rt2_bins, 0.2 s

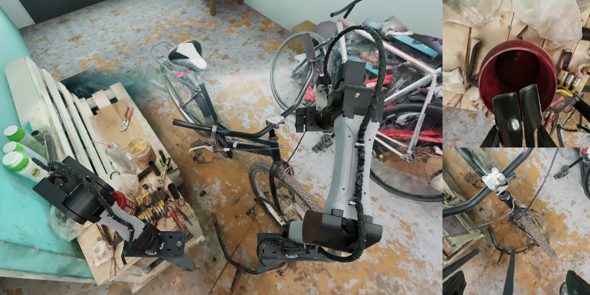R 283 -271 564, 47 0 -89, 0 -100 0, 93. L 155 458 240, 14 5 -99, 82 -56 9, 36. Camera -139 -25 1111, 53 3 -85, 2 -100 -3

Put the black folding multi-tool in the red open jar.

0 128 128 128 128 128 128 0 128 128 128 128 127 128 255
